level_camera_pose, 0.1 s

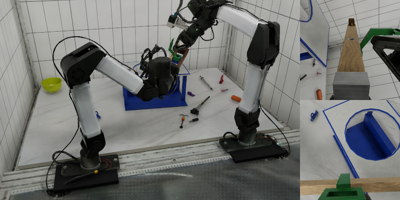R 112 373 1124, -65 73 21, 32 1 95, 25. L 92 425 1024, 29 0 96, 25 -97 -7, 24. Camera 685, 0 49 87, 100 0 0
R528593531435573521532501595025 L523606506529500596525403493024

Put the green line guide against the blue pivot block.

R531589529434572520530501595026 L523606506529500596525403493000
